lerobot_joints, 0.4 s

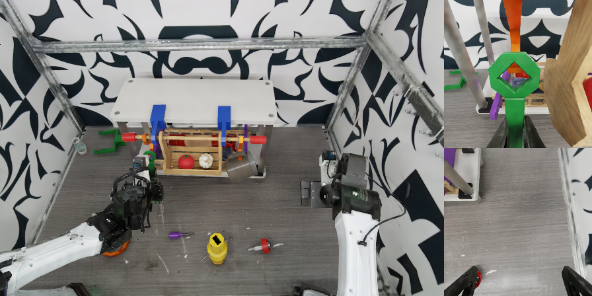R joints -17 62 65 -58 -7 -11, 269 -361 225, 57 -5 -82, -6 -100 2, 93. L joints -42 72 37 19 -37 -9, 350 135 217, 97 -5 -24, -5 -100 -1, 17. Camera -110 -83 889, 63 0 -77, -1 -100 -1
{"right_j1.pos": -17.2, "right_j2.pos": 61.7, "right_j3.pos": 64.6, "right_j4.pos": -58.4, "right_j5.pos": -7.0, "right_j6.pos": -11.2, "right_grip.pos": 99, "left_j1.pos": -42.2, "left_j2.pos": 72.5, "left_j3.pos": 37.0, "left_j4.pos": 18.9, "left_j5.pos": -37.2, "left_j6.pos": -9.4, "left_grip.pos": 18}

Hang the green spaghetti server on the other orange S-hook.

{"right_j1.pos": -17.2, "right_j2.pos": 61.7, "right_j3.pos": 64.6, "right_j4.pos": -58.4, "right_j5.pos": -7.0, "right_j6.pos": -11.2, "right_grip.pos": 100, "left_j1.pos": -42.0, "left_j2.pos": 72.3, "left_j3.pos": 38.3, "left_j4.pos": 18.2, "left_j5.pos": -37.1, "left_j6.pos": -9.4, "left_grip.pos": 0}
